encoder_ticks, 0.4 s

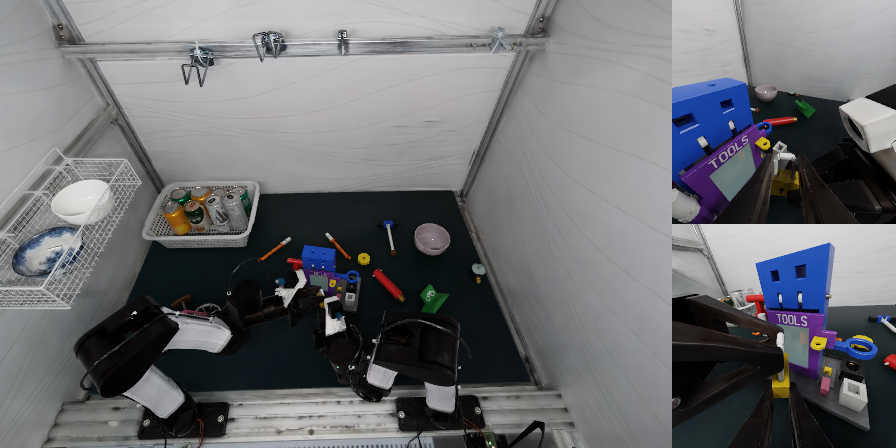R joints 70 105 18 78 50 15, 236 -26 97, 93 34 -10, 33 -94 -14, 14. L joints -42 92 25 59 29 3, 250 -17 146, 34 -93 -12, -94 -35 3, 24. Camera -138 -58 879, 65 -1 -76, -2 -100 -1
2843,3244,2255,2934,2619,2220,14,1574,3098,2335,2722,2373,2080,24

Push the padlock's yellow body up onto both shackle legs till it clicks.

2843,3250,2252,2860,2613,2228,9,1573,3096,2338,2763,2385,2078,19
